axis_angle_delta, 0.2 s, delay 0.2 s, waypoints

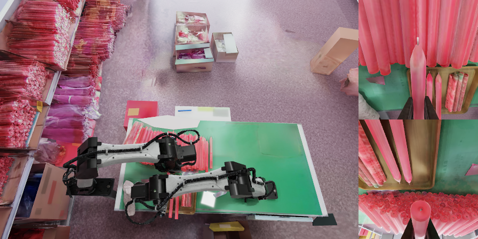R 17 20 102, 35 -5 -94, 11 99 -2, 13. L 74 14 110, 0 1 -100, -10 -99 -1, 13. Camera -126 -25 967, 46 0 -89, 2 -100 1

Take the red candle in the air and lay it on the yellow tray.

right position: -0.1 0.0 0.6; rotation: 0.51 0.86 -0.01 1.0; gripper: 0.4
left position: 0.0 0.0 0.0; rotation: -0.22 0.83 -0.52 0.2; gripper: 1.2
